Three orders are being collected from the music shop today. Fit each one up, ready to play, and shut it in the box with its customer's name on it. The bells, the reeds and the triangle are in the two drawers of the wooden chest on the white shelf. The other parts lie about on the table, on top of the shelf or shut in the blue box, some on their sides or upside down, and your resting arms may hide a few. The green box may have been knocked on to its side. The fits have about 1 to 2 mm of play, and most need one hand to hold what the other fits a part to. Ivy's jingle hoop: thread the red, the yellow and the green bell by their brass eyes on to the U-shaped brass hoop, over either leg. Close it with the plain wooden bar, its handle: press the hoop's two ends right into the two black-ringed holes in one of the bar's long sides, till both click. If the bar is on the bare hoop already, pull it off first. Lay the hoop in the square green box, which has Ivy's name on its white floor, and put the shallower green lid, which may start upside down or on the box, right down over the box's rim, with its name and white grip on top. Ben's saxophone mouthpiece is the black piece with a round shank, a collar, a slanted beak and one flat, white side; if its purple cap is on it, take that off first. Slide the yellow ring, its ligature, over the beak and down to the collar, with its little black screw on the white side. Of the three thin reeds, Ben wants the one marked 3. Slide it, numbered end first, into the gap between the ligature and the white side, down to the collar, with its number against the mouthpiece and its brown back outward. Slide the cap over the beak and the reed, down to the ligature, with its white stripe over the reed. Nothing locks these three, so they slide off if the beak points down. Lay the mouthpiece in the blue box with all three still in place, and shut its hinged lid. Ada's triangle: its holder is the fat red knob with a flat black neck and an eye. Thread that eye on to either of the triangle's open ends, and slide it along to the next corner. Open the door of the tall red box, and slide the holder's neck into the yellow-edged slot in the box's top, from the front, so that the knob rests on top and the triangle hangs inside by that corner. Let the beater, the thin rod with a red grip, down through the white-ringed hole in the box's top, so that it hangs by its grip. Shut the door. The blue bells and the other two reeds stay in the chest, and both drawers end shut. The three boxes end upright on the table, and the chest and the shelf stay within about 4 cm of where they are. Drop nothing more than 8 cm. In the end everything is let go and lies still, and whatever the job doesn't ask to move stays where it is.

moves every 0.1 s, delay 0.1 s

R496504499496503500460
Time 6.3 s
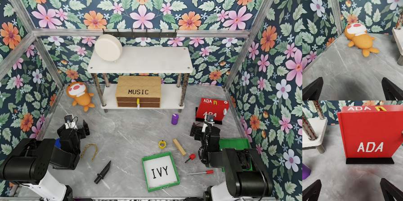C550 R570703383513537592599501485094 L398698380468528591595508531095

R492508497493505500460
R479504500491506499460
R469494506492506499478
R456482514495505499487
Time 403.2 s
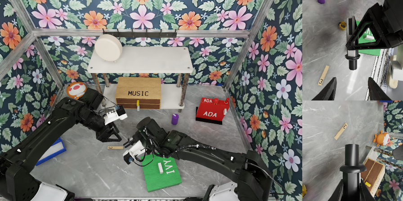C550 R479679351441568544445427540023 L462666345561579494533468411052

R493479508506501507490 L502504500
R495482507505501506490 L502504499
R496487506504501504490 L502504499
R498492505 L501504498
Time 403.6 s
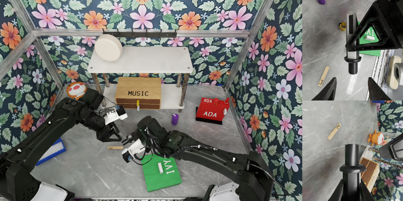C550 R478675352438563546449422537023 L463667346561579494533468411052

R499496503 L501502499
R499497502
R499498502
R499498501
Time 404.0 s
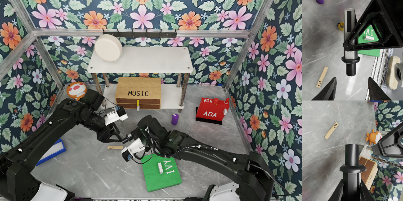C550 R478674353437562548450421536023 L463667345562578493532466411052

hold
hold
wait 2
L505506505501499500500
L510511510503498499500
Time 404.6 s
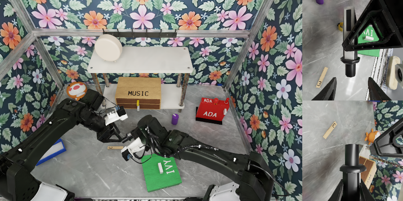C550 R477673353437561548451421536023 L463667345562578493532466411052

L510511510503498499500
L511512508
L511511507
L510512505501500501500
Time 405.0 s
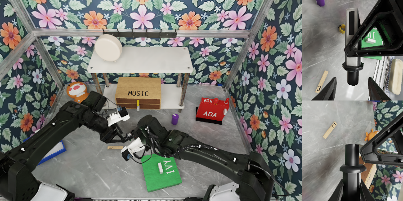C550 R477673353437561548451421536023 L466670346564577495533467411052

L508511504
L506511503
L504513501499500503500
L503514500498500503500
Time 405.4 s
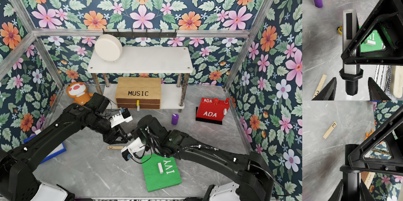C550 R477673353437561548451421536023 L469672346564576494531467411052

L502513500499500504500
L501512500499500503500
L501510501500500503500
L500508503500499503500
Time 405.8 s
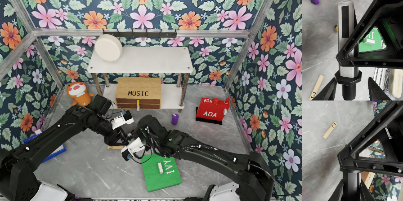C550 R477673353437561548451421536023 L469674345564577492531465411052

L500507504500500503500
L500507504500500503500
L499507504500500503500
L499505503
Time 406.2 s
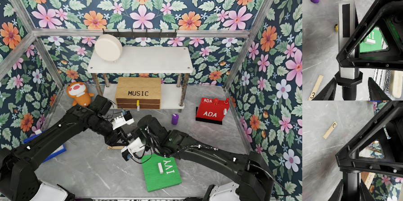C550 R477673353437561548451421536023 L469675345563577492531465412052

L499502502
L500500502
hold
hold
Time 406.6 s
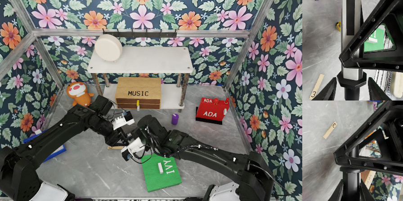C550 R477673353437561548451421536023 L469676345562578492532465412052

L501498501
L501497501
L501497501
L501497501
hold
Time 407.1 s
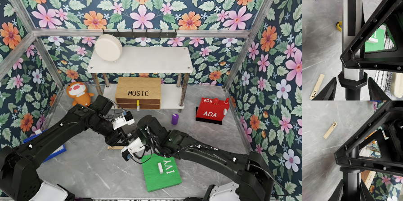C550 R477673353437561548450421536023 L469676346562578492532466412052

hold
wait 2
L500500499500500500491
L500500499500500500491
L500500499500500500482
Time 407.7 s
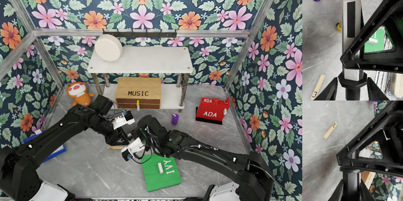C550 R477673353437561548450421536023 L469676346562578492532466412046

L499500500500500500482
L499501500500499500482
L499500500500499500482
L499500500500500500484
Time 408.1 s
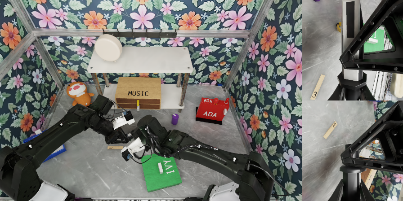C550 R478673353437561548450421536023 L470676346562578492532466412022

L499501500500499500486
L499501500500499500491
L499500500500499500491
L499501500500500500491
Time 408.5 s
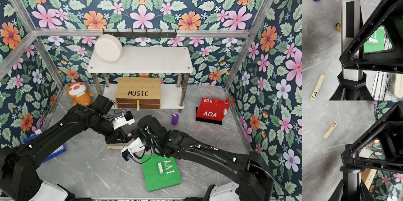C550 R478673353437561548450421536023 L470676346562578492532466412021

hold
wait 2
R500500500499500500525
R500500500499500500525
R500500499499499500517
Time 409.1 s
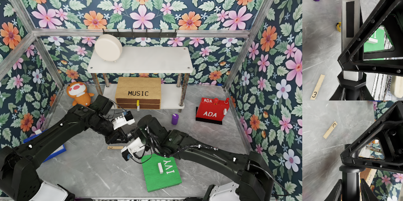C550 R477673354437561548451421536038 L469676346562578492532466412021

R501503499
R502504499
R502504500
R502503500
